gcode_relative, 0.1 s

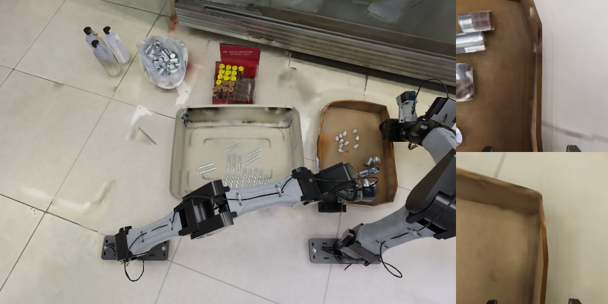R 382 -495 58, 56 -1 -83, 0 -100 1, 48. L 145 -309 46, -4 -64 -76, -100 7 -1, 48. Camera -4 3 851, 35 4 -94, 1 -100 -3

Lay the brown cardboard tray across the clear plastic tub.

T1 G91 G1 X3.7 Y-0.1 Z-5.4 A0.0 B0.0 C0.0 S48.3
T2 G91 G1 X-0.4 Y-4.1 Z-5.2 A0.0 B0.0 C0.0 S48.5
